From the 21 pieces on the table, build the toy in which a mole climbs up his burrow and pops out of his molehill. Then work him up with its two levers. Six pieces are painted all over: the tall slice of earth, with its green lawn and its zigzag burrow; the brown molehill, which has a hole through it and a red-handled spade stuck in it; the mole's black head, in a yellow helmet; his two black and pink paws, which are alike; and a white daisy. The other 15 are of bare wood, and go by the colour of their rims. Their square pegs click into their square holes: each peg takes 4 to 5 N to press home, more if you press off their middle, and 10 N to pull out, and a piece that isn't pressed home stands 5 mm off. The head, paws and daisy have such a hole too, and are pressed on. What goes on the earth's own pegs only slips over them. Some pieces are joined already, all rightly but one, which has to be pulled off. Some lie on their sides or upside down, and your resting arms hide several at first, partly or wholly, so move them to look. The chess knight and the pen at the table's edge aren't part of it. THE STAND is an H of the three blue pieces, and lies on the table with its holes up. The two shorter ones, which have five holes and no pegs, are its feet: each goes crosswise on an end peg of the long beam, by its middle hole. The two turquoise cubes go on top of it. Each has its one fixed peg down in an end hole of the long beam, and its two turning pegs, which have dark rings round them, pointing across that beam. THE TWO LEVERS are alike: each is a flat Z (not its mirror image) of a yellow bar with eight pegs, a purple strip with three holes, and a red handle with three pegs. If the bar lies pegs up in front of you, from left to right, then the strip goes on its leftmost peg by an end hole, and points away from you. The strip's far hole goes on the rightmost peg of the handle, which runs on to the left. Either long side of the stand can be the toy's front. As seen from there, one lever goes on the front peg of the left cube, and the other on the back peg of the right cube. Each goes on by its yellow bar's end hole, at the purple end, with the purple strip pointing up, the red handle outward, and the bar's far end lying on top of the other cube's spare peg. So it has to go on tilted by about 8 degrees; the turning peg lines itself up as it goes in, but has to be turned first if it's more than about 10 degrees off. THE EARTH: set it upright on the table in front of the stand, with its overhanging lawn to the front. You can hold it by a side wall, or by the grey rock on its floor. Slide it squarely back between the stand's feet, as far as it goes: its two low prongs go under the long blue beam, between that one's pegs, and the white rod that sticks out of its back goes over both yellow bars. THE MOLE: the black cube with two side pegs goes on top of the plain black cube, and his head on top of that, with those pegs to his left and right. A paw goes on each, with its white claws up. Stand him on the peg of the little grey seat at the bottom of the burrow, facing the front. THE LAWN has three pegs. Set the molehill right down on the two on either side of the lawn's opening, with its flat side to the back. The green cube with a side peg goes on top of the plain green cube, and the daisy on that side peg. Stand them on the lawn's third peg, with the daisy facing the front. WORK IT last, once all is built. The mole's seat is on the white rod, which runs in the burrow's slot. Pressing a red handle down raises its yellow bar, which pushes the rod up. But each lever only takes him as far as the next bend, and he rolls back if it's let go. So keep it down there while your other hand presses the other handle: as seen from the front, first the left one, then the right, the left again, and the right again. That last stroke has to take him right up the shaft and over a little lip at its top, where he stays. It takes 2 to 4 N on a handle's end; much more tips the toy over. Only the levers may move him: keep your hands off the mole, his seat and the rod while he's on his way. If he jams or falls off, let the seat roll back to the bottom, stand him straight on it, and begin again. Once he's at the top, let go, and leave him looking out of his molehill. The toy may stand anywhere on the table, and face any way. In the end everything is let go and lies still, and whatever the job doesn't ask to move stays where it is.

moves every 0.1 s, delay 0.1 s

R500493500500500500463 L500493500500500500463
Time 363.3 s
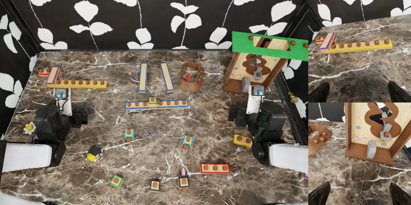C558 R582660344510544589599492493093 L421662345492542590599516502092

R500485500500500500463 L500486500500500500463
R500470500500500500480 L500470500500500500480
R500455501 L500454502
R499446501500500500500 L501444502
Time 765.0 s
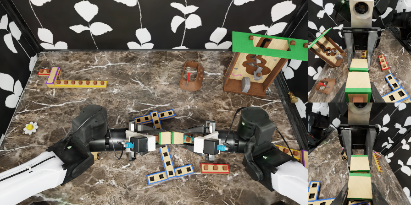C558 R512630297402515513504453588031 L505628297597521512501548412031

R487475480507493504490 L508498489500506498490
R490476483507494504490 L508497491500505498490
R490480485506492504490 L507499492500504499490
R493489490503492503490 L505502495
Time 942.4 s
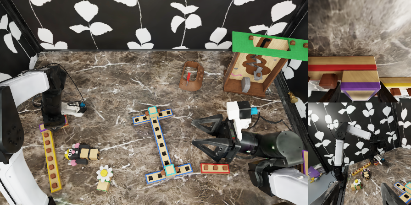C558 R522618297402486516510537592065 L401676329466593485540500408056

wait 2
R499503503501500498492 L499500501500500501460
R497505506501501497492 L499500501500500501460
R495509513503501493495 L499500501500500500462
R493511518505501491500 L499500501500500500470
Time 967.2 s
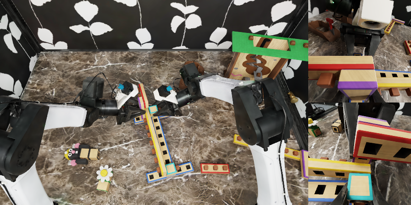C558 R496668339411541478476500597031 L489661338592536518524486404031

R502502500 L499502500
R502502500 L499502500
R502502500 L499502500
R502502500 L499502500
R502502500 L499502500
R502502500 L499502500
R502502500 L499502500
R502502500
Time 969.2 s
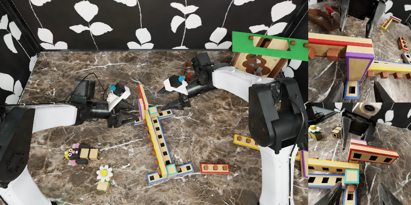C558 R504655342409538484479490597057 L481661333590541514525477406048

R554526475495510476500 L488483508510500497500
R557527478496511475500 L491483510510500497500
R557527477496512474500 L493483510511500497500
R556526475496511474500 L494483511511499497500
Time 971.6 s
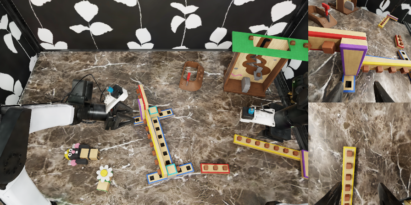C558 R587657316481597518525487596057 L479661331590541512524475406048

R538505466482504484500 L495483515512499497500
R528507467482502488500 L497487511509499497500
R523512468482502491500 L499491508507500498500
R520514470483501492500 L501494506505500499500
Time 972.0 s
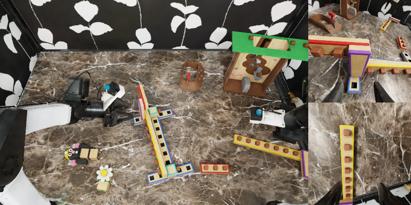C558 R595656314492598516528487595057 L478658334591539516525481405048

R519517471483502493500 L501495505504500499500
R517518472483502493500 L500495505504500499500
R516519472483502493500 L500495505504500499500
R514521472484501494500 L500495505504500499500
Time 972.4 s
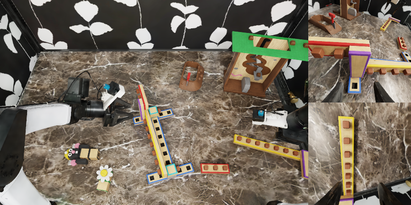C558 R598657313496599514529488595057 L478658334591539516525481405048

R512522472484501495500 L501495505504500499500
R510523471484501496500 L500495505504500499500
R509521471484501496500 L500495504504500499500
R508518471484501497500 L500496504503500499500
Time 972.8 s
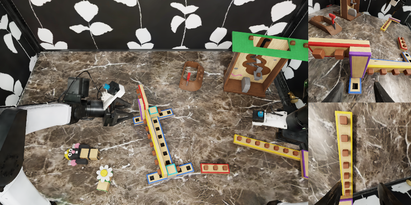C558 R599659314498599514529488595057 L478658334591538516525482405048

R508517471484501497500 L500496503503500499500
R508516471484501497500 L500496503503500499500
R507516471484501497500 L500497503
R507515471484501497500 L500497503
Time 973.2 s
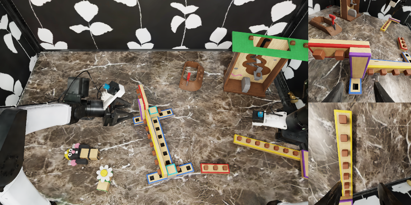C558 R600659314498599514529488595057 L478657334591538516524482405048

R507515471484501497500 L500497503
R507516470484501497500 L500497503
R507515471484501497500 L500498502
R507515471484501497500 L500498503
R507515470484501497500 L500498503
R507515470484501497500 L500498502
R507515470484501497500 L500498502
R507515471484501497500 L500498502
R507515470484501497500 L500498502
R505514472485500497500 L500498502
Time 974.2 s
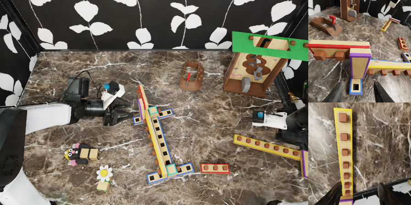C558 R600660313498599513530489595057 L478657335591538517524483405048

R504511473486500497500 L500498502
R504510474487500498500
R504510475487500498500
R504510475487500498500
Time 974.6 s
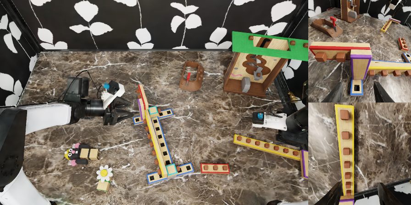C558 R601661312499599511529489595057 L478657335591537517524484404048

R503510475487500498500
R503510475487500498500
R503510475487500498500
R503510475487501498500
R503510475487501498500
R503510475487500498500
R503510475487500498500
R503510475487500498500
R500500500500500500500
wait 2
R500500497
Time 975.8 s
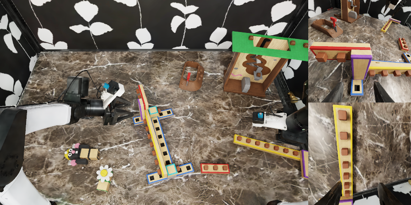C558 R601661313499599513529488595057 L478657335591537517524484404048

R500501495
R501504488494500499500
R503509476488501498500
R504511470485501498500
R503511471485501498500
R503509475487500498500
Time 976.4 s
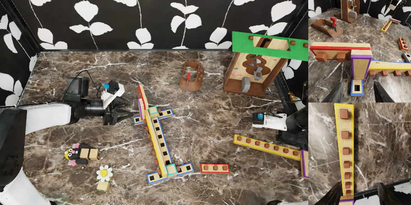C558 R601661312499599511529490595057 L478657335591537517524484404048

R502507480489500499500
R502506482491500499500
R502506483491500499500
R502506484491500499500
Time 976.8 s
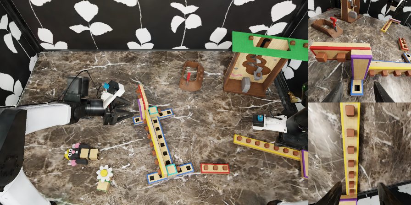C558 R601662310500600507529493595057 L478657335591537517524484404048

R502506484491500499500
R502506484492500499500
R502505484492500499500
R502505484492500499500
R502505484492501499500
R502505484492501499500
R502505485492501499500
R502505485492501499500
R502505484492501499500
R502505485492500499500
R502509484492500499500
R502513485492501499500
R502516485492501499500
R503516487493501498500
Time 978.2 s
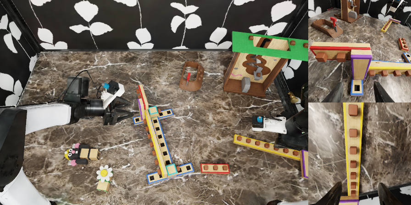C558 R601663309499600506529495596057 L478657335591537517524484404048

R504514489494500498500
R504513490495500498500
R504514491495500498500
R504512491495501498500
